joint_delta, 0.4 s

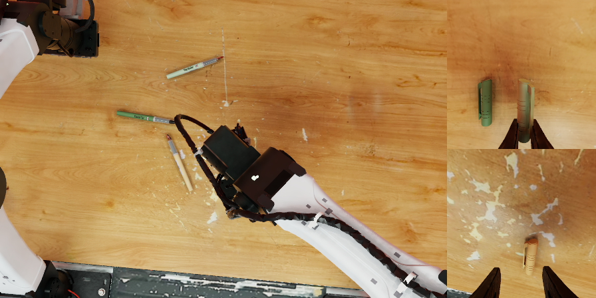R joints 50 105 73 -58 -3 31, 202 -42 47, -4 5 -100, 34 -94 -6, 44. L joints 0 123 93 -40 -1 0, 487 313 36, 34 2 -94, 3 -100 -1, 14. Camera 157 -4 754, 18 2 -98, 9 -100 0

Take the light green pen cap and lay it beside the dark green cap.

R497508487500534524501 L505513482527515510486
